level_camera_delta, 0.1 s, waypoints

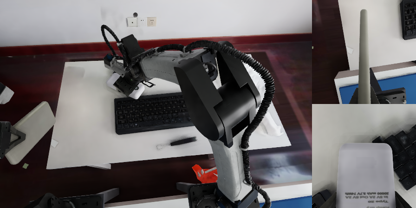R -105 563 343, -46 87 20, 49 6 87, 65. L -302 378 85, 9 95 29, 100 -8 -3, 11. Camera 599, 4 91 42, 100 -4 0

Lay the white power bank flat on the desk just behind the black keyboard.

R538443508503488503459 L500500500500500500489
